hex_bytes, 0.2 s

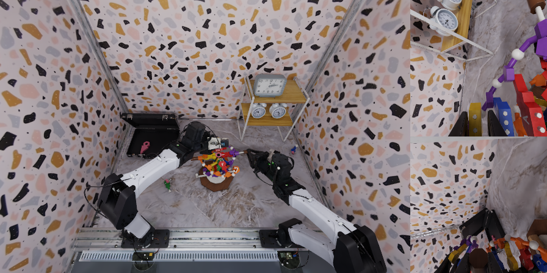R 225 671 458, -44 27 86, 6 96 -27, 15. L 62 628 499, 62 49 61, 11 72 -69, 22. Camera 879, 2 77 64, 100 -2 0

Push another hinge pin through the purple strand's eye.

800800800800800800DB87F77FA76A8368237F6C3E
